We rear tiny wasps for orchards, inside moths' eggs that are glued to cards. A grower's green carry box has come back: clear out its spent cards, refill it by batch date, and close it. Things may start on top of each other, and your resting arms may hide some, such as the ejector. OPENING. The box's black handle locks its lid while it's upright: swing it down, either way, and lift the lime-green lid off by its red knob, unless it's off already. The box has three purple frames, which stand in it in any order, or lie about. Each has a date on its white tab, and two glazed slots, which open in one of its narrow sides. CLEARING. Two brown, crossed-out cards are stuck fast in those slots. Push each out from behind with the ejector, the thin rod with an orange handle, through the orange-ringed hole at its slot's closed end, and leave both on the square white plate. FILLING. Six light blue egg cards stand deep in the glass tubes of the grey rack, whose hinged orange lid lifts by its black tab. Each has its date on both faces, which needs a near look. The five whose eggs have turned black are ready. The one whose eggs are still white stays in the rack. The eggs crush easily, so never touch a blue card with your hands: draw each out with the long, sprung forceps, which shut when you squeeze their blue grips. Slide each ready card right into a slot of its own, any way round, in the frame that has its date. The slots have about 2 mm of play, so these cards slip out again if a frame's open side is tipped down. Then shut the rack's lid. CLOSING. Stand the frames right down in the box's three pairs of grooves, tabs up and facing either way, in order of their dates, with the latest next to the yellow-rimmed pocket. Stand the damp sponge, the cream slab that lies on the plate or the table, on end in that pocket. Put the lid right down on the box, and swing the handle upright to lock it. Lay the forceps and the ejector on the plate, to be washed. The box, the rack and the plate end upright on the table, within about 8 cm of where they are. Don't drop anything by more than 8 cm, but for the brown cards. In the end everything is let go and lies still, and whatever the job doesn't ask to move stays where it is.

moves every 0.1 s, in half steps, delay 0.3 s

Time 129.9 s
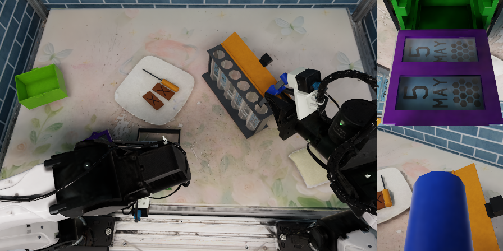C568 R548626320454530583588502548025 L477632287504580560400499507060

L510504504503502494490
L509504505503500494490
L507506504503502494490
L510506504503502494490
L509508503
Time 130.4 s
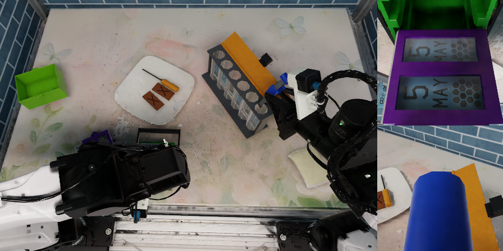C568 R548626320454530583588502548025 L476635287503580560400498507060

L508512500
L507512501
L507510501
L507512501
L508514500
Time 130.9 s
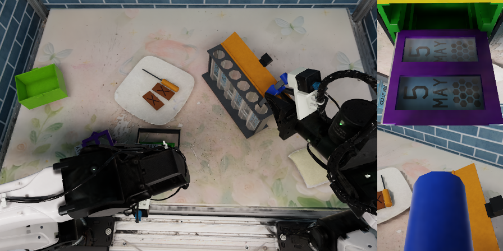C568 R548626320454530583588502548025 L476637288504579561400500507060

L508512500
L507514501
L507516501
L507516501
L508516500
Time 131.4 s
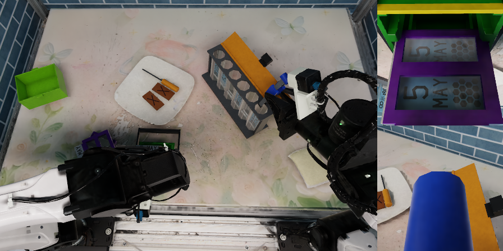C568 R548626320454530583588502548025 L476639288504579561400500507060

L508516500
L508514500
L507516501
L507518501
L507518501
